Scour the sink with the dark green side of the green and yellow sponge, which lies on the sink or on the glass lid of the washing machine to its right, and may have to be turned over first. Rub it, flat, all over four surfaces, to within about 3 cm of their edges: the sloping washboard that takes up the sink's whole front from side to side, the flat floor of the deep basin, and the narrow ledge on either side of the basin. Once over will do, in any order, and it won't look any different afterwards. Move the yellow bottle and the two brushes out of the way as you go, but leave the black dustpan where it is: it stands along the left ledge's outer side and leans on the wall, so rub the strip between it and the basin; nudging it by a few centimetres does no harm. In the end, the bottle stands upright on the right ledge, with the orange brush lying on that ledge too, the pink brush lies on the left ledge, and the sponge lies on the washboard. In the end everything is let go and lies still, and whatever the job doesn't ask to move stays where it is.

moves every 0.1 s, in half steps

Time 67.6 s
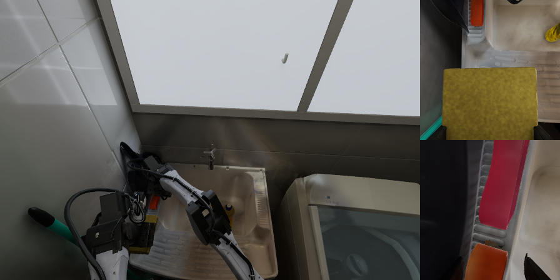C545 R439713375474593526597525508054 L443672316502591541600501494071

R494500502
R495496504
R495496504
R495496504
R495496504
R495496504
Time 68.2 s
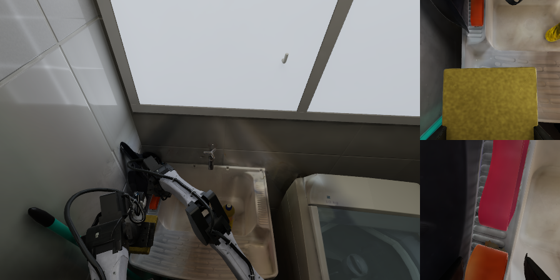C545 R439713375474593526597524508054 L443672316502591541600501494071

R496496501
R496496499
hold
hold
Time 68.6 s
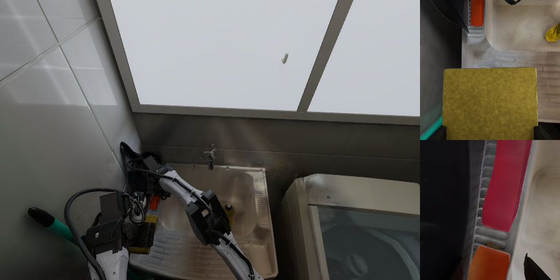C545 R439713375474593527597525508054 L443672316502591541600501494071

hold
hold
R500500500500500500465
R500500500500500500465
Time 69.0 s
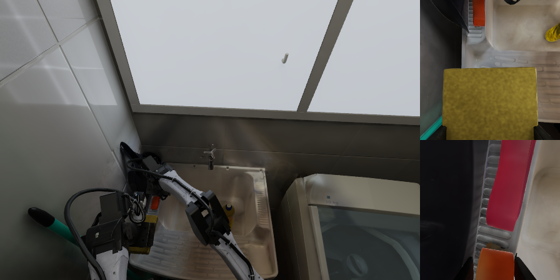C545 R438713375473593527596525508031 L443672316502591541600501494071

R504502501500500500484
R504502501500500500492
R504502499499500498493
R506504498499500498493
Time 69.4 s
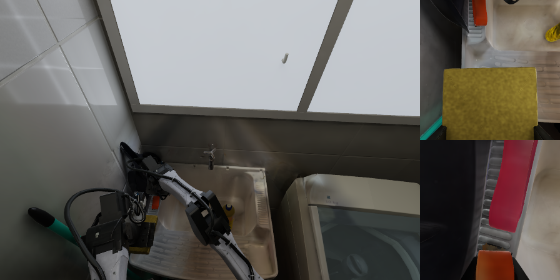C545 R438713375473592527596526508027 L443672316502591541600501494071

R506504498
R506504498
R505504496
R503504497
R503502497
R503502497
R503504497
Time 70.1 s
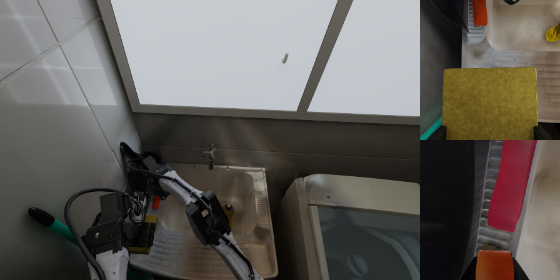C545 R438713375473592528596526508027 L443672316502591541600501494071

R503502497
R504502499
R504502499
R503502497
R503502497
R503502497
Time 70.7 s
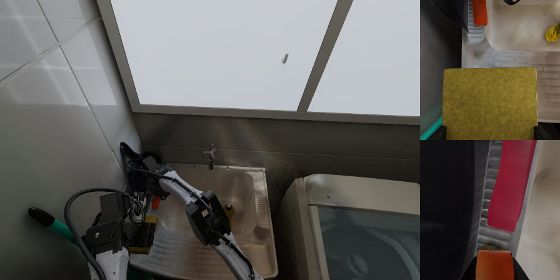C545 R438713375473592528596526508027 L443672316502591541600501494071

R503502497
hold
hold
R508480499499500498505
R513456500
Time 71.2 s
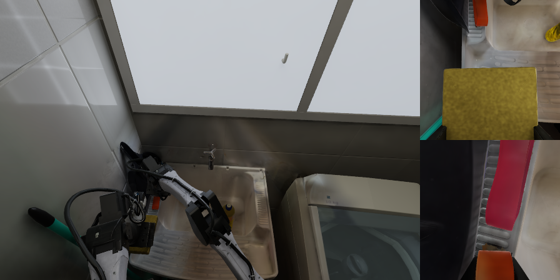C545 R439713374475593526597524507027 L443672316502591541600501494071

R537436499
R554414506506500506500
R593410495512502505500
R613408491521504506500
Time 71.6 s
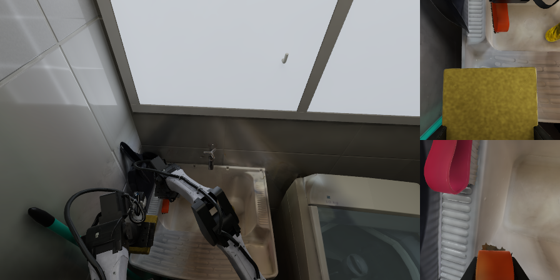C545 R453710369480595523598519506027 L443672316502591541600501494071

R627416476526506502500
R629428469527506498500
R635442469523506495500
R640450478523506493500
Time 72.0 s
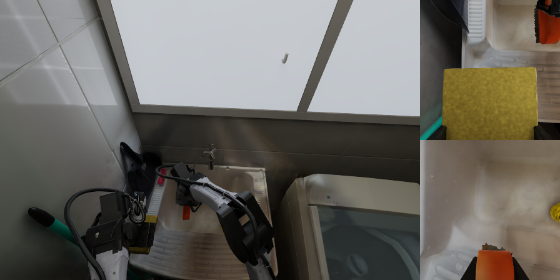C545 R477704360485594531599514503027 L443672316502591541600501494071

R643452494519506494500
R644454504517506495500
R643458519513504496500
R643464528511502496500
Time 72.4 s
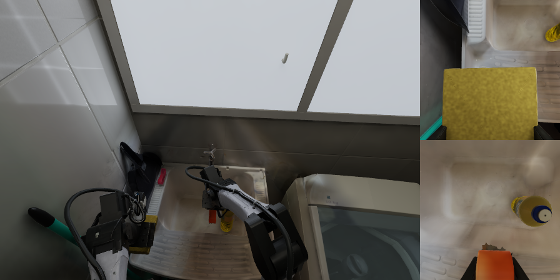C545 R505701357494594534600508497027 L443672316502591541600501494071

R640468537505500496500
R639472540501496497500
R635472547499494498500
R633468556502492499500
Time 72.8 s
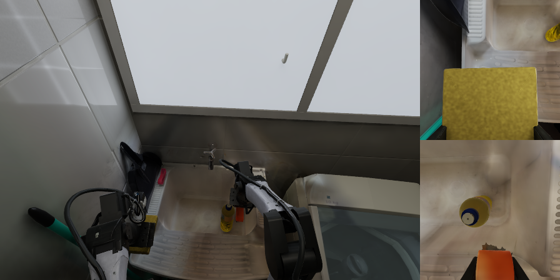C545 R533702358501596528600502490027 L443672316502591541600501494071

R633466569504490499500
R636472572503490497500
R598496563504488499500
R560518556508488499500
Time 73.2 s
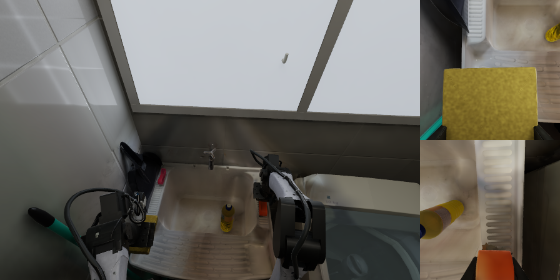C545 R555703363504597522599498489027 L443672316502591541600501494071

R521532546509488503500
R503536541512492505500
R498528528508496506500
R497524518506498506500
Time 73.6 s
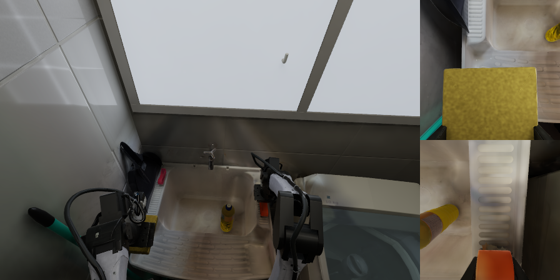C545 R556709365504597524600498494027 L443672316502591541600501494071

R494516521506498506500
R493514523508500506500
R493508523506500506500
R492502521506500506500
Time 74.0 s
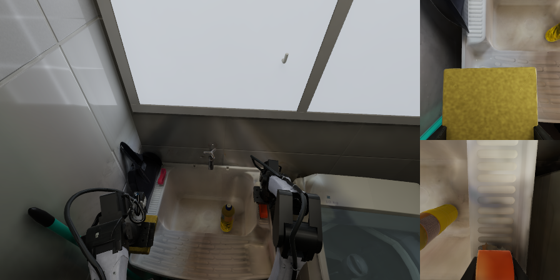C545 R556712365504597524600498494027 L443672316501591541600501494071

R493496523506500506500
R493496523508500506500
R493494523508500506500
R493496523508500506500
R492496521506500506500
R494496521506500504500
R493494519506500504500
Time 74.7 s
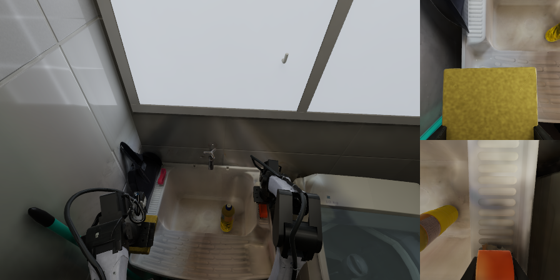C545 R556712366503597525600498494027 L443672316501591541600501494071

R495494518506500504500
R499496509503500501540
R500498500500500500540
R503496497497500499532
